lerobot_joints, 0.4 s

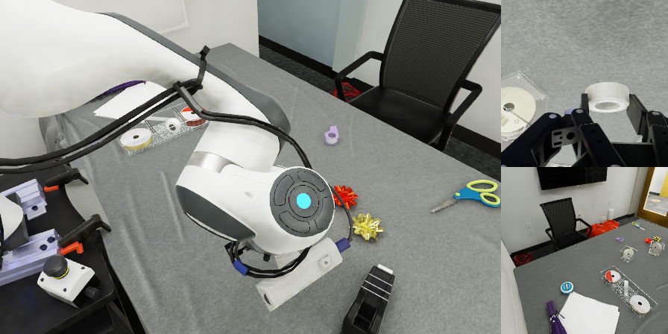R joints -66 45 18 -91 14 118 -146, 458 -418 98, 16 47 -87, -99 13 -11, 43. Camera 261 -722 632, 40 62 -68, 81 -58 -5
{"j1.pos": -65.9, "j2.pos": 45.2, "j3.pos": 18.3, "j4.pos": -91.3, "j5.pos": 13.9, "j6.pos": 117.6, "j7.pos": -145.9, "grip.pos": 49}

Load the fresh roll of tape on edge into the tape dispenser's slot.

{"j1.pos": -60.5, "j2.pos": 36.5, "j3.pos": 14.6, "j4.pos": -100.9, "j5.pos": 0.9, "j6.pos": 142.5, "j7.pos": -145.4, "grip.pos": 4}
